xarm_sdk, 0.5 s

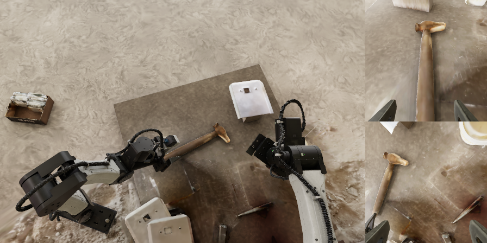R 330 -190 228, 27 14 -95, -27 -94 -21, 92. L 301 100 75, 63 -58 -52, -68 -73 -1, 66. Camera -4 0 1064, 39 10 -91, 32 -95 4
right.set_servo_cartesian([330.2, -190.3, 227.7, -167.6, -12.8, -18.6])
right.set_gripper_position(829)
left.set_servo_cartesian([301.0, 100.2, 75.4, -179.0, -58.6, -43.8])
left.set_gripper_position(596)

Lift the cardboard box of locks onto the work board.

right.set_servo_cartesian([330.0, -190.3, 227.6, -167.6, -12.8, -18.5])
right.set_gripper_position(838)
left.set_servo_cartesian([310.8, 116.4, 86.5, -172.6, -56.8, -44.2])
left.set_gripper_position(630)
